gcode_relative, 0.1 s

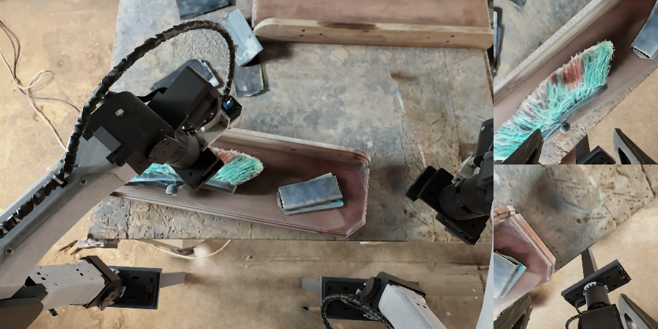R 167 -336 173, 0 0 -100, -62 -78 0, 83. L 239 82 195, 16 -18 -97, -71 -70 1, 69. Camera 52 -12 808, 28 1 -96, 5 -100 0

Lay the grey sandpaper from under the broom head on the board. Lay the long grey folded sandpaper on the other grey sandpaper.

T1 G91 G1 X0.0 Y0.0 Z0.0 A0.0 B0.0 C0.0 S83.6
T2 G91 G1 X1.1 Y6.8 Z2.1 A0.0 B0.0 C1.0 S69.3
